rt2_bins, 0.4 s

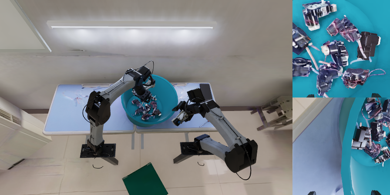R 186 -173 140, 19 49 -85, 61 61 50, 59. L 286 18 139, -7 -29 -95, -68 -68 26, 60. Camera -175 41 991, 49 -3 -87, -2 -100 2

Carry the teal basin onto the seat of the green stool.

0 128 128 128 128 128 128 90 160 162 129 122 137 140 90
